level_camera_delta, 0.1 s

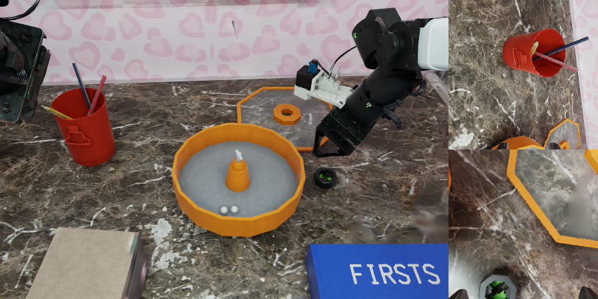R 188 464 504, -33 91 24, 60 0 80, 77. L -237 279 384, -13 78 61, 19 -58 79, 27. Camera 543, 0 70 71, 100 0 0

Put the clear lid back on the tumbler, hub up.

R481499576505511508501 L500500500500500500501
